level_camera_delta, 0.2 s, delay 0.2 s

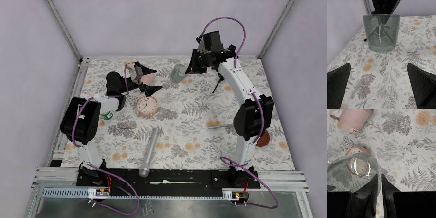R 101 720 631, -49 70 53, 86 48 16, 5. L -46 726 590, 95 -12 29, 31 19 -93, 85. Camera 945, -2 86 51, 100 2 0

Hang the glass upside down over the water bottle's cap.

R494464494508497507495 L528494509506504501500
